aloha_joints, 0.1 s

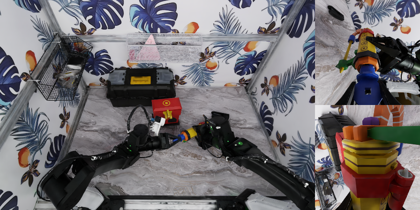R joints 33 65 44 -18 0 96, 293 -116 190, 66 42 -62, -58 -24 -78, 41. L joints -40 82 33 36 36 -61, 243 -25 199, 24 -95 -19, -31 -26 92, 35. Camera -122 54 900, 63 1 -78, 1 -100 0
[-0.694, 1.440, 0.576, 0.633, 0.622, -1.065, 0.38, 0.570, 1.126, 0.768, -0.309, 0.006, 1.684, 0.44]

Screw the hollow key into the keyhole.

[-0.713, 1.413, 0.602, 0.534, 0.574, -0.858, 0.00, 0.570, 1.144, 0.798, -0.352, 0.007, 1.684, 0.00]
